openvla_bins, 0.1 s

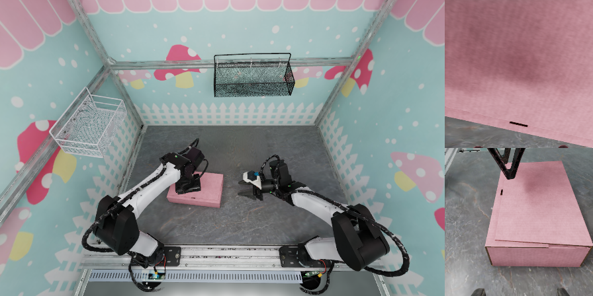R 82 176 801, -92 16 36, 9 -80 60, 49. L -139 189 814, 2 56 83, 98 -16 8, 50. Camera 881, -1 -59 -80

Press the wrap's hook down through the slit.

128 128 128 128 128 128 135 127 127 124 130 129 127 136
